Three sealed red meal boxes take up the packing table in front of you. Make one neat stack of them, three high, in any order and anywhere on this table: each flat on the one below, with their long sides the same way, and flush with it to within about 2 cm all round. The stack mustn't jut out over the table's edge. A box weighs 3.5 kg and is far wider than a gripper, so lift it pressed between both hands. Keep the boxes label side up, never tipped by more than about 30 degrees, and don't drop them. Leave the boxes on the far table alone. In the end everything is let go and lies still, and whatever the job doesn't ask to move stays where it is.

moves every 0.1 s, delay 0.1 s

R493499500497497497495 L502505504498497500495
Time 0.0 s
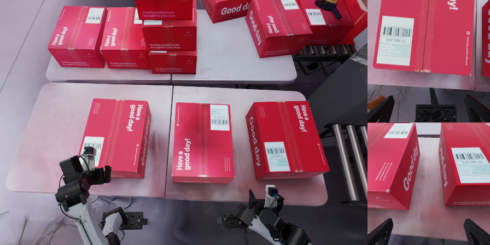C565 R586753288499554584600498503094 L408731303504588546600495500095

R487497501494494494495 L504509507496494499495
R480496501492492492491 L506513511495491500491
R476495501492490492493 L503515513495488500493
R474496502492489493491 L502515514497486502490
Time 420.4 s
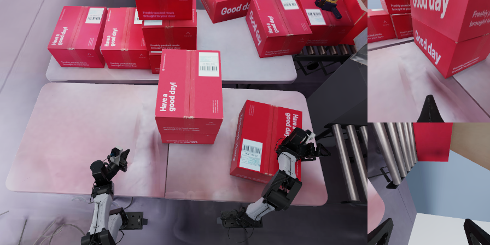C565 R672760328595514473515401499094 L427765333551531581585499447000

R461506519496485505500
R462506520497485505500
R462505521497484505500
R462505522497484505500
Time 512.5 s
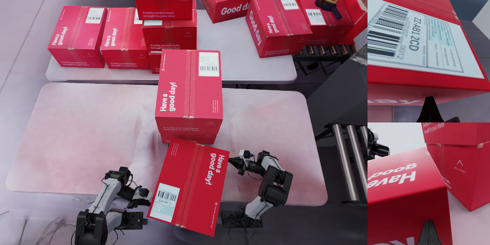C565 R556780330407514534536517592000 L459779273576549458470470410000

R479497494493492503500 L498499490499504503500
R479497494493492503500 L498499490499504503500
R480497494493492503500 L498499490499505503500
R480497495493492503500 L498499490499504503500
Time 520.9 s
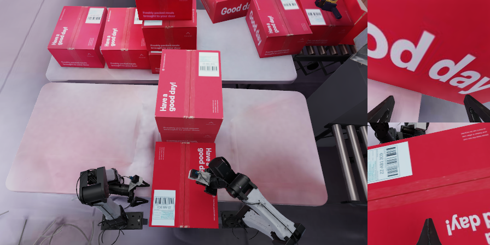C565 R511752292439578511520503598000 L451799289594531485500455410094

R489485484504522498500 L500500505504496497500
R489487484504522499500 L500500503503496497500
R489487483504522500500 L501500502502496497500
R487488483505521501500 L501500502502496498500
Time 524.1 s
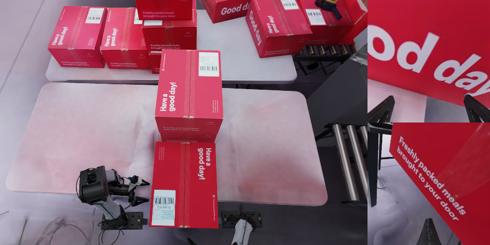C565 R504806236455534583564448556000 L451799290595528490503460409094

R497521507506498508500
R493517505503498506500
R492516503502497506500
R492515503502497505500
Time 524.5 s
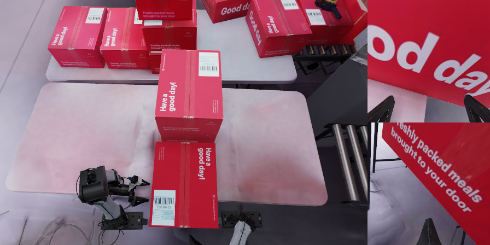C565 R506814239455528585566447553000 L451799290595528490503460409094

R493509502502497504500
R493507502502498503500
R493506503502498503500
R493507504503498503500
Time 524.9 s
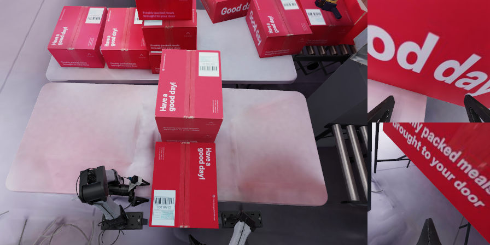C565 R506818239454528584567448553000 L451799290595528490503460409094

R493507504503498503500
R494507503503498503500
R493507503503498503500
R493504502503498503500
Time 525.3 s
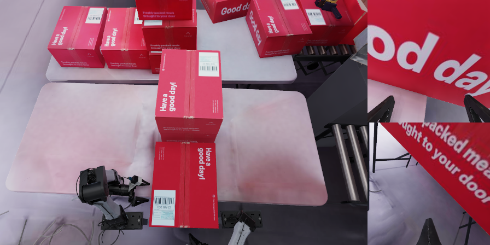C565 R506821240455527585567448553000 L451799290595528490503460409094

R492501501502498503500
R492498500502498503500
R492498500502497503500
R492497500502497503500
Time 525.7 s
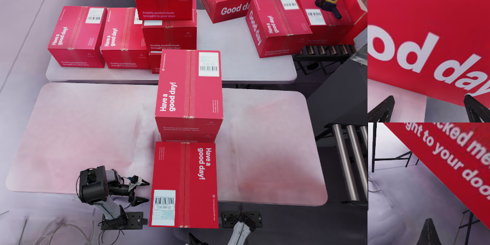C565 R506823240455527585567448552000 L451799290595528490503460409094

R492497500502497502500
R493497500503498502500
R493496501503498502500
R493496501503498502500
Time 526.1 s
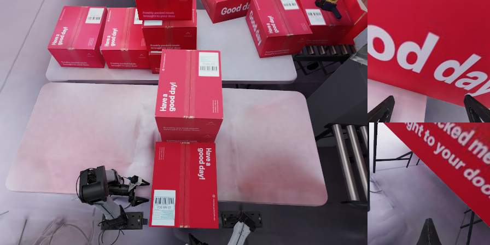C565 R506823240454527585568449553000 L451799290595528490503460409094

R494496502504498501500
R494496502504498501500
R494496502504498501500
R494496501504497501500
R494496501504498501500
R495496501503498501500
R496497501503498501500
R496497502503498500500
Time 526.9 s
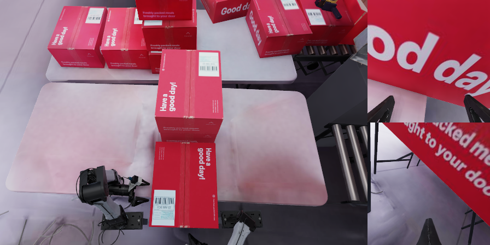C565 R505823240454527585568450553000 L451799290595528490503460409094

R496497502503498500500
R496497502503498500500
R497497502503498500500
R497497502503498500500
R497497502503498500500
R498498502
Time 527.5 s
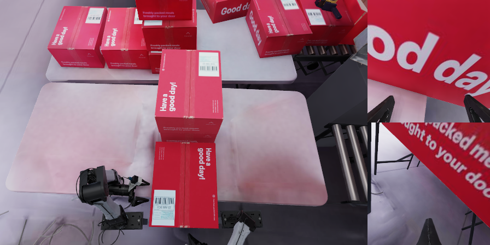C565 R505822240453526584568450553000 L451799290595528490503460409094

R498498502
R499498502
R499499502
R498498503503499499500
R498498505505499499500
R497498511505500499500
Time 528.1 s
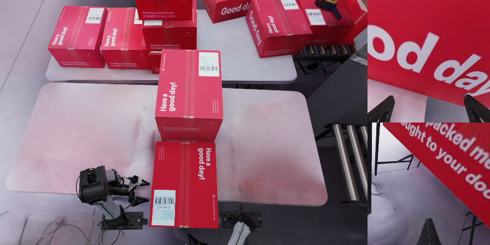C565 R504822240453525584568450553000 L451799290595528490503460409094

R497498517505500499500
R498498521504501500500
R498498521503501500500
R496497517502500502500
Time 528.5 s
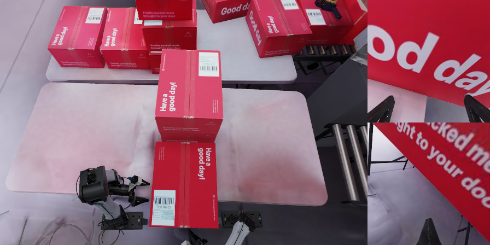C565 R505822246455523587568446549000 L451799290595528490503460409094

R495496516
R495495515501500503500
R494494515500500504500
R491488507500499504500
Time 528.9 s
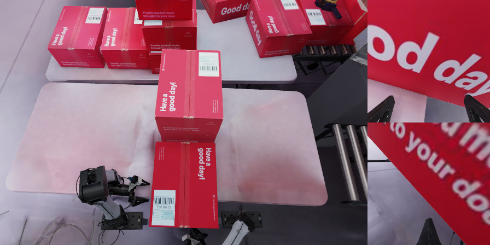C565 R506823253458520588569444546000 L451799290595528490503460409094

R490483500501497504500
R489479495502495504500
R489477494503494503500
R490475495504494502500
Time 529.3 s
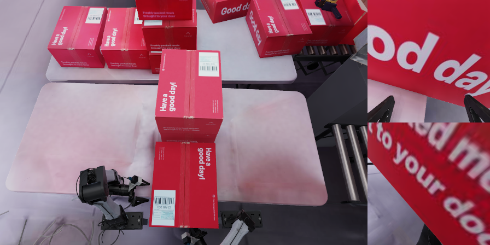C565 R505821255457519588570445546000 L451799290595528490503460409094

R491474496505494501500
R490471495507494501500
R489468495510493500500
R488465496512492499500
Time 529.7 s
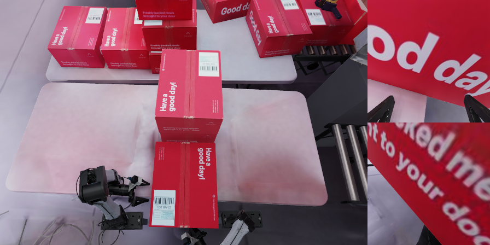C565 R505820254456519588570446547000 L451799290595528490503460409094

R488462497515491497500
R488460497517489495500
R487458497519488494500
R487454498519488494500
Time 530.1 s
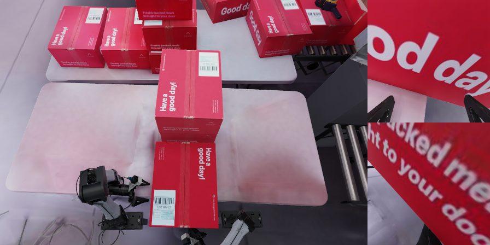C565 R504819253457519588572448547000 L451799290595528490503460409094

R487450499519489494500
R487446499518489494500
R487442499518489494500
R487439499517488495500
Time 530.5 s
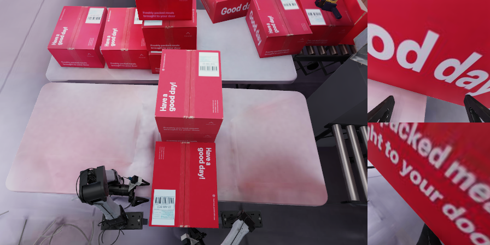C565 R504818253457518588571447546000 L451799290595528490503460409094

R486436498516488495500
R486436499516488496500
R486437499517489495500
R487438500518489494500
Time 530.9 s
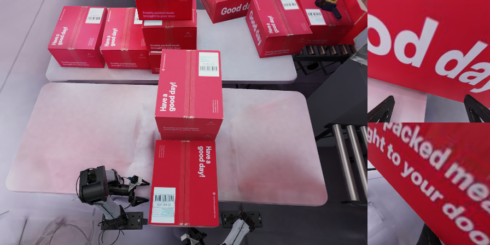C565 R504813253456519588572448546000 L451799290595528490503460409094

R488438502517489495500
R487437502516489495500
R487436502516489496500
R487437503517489495500
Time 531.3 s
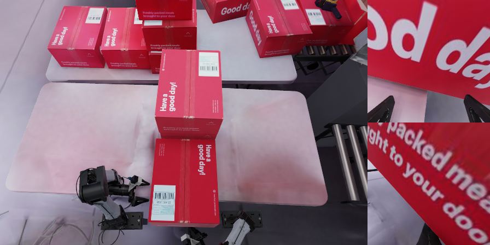C565 R504808253456519588572448547000 L451799290595528490503460409094

R488439504517489495500
R488439505517489496500
R488439505517490496500
R488439506518490496500
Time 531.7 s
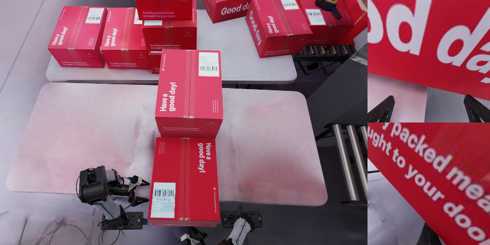C565 R504803253456519588572448547000 L451799290595528490503460409094

R488439506517489496500
R487438506516489497500
R487437506516489498500
R486439506517489498500
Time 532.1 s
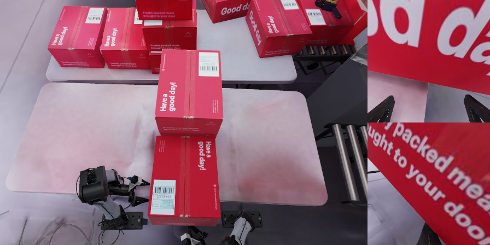C565 R504798254457520588571448547000 L451799290595528490503460409094

R486440506517489498500
R486439506517489498500
R487438507517489499500
R487443506517488499500
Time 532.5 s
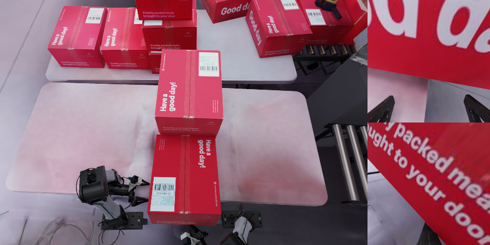C565 R504793255457520588572448547000 L451799290595528490503460409094

R487448504518488499500
R487452504518488499500
R486455503517488500500
R486456502516488500500
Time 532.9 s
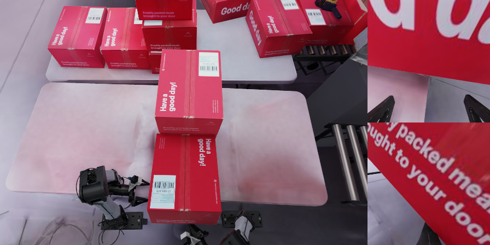C565 R504791256457520588571447546000 L451799290595528490503460409094

R486456502516489500500
R486456502516489501500
R486456502515489501500
R486457502515489501500
